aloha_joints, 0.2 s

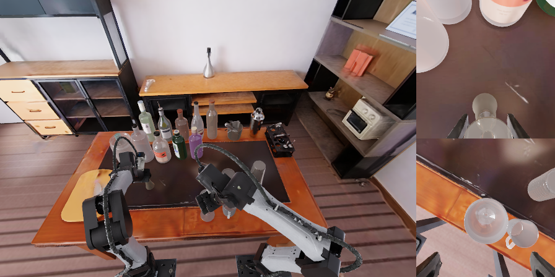R joints 51 72 80 -72 9 19, 193 -29 247, 38 23 -90, 50 -86 -1, 93. L joints 16 97 63 -27 12 15, 400 306 93, 52 -7 -85, -5 -100 5, 41. Camera -102 -6 872, 70 -3 -72, -4 -100 0
[0.276, 1.689, 1.099, -0.466, 0.210, 0.256, 0.43, 0.897, 1.265, 1.389, -1.258, 0.152, 0.335, 1.00]

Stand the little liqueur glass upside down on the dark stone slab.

[0.275, 1.700, 1.109, -0.509, 0.200, 0.249, 0.86, 0.888, 1.283, 1.355, -1.244, 0.156, 0.333, 1.00]
